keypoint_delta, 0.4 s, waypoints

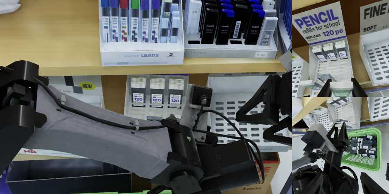R 171 457 359, -61 74 28, 76 65 -5, 63. L 70 576 458, 0 34 94, 98 20 -7, 32. Camera 717, 1 74 67, 100 -1 0

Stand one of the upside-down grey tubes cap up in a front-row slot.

R500500500497497500503503500 L501513503495499501504502501
